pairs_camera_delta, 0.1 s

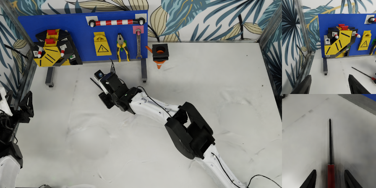R -147 -3 951, -46 -9 88, 72 -61 31, 46. L -407 2 731, 7 -83 56, 100 4 -5, 62. Camera 861, -2 -48 -88

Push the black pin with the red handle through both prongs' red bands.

R: position x=+6 y=+10 z=+12 rotation rx=-1.3 ry=+1.3 rz=-0.7 grip=-1 | L: grip=-1
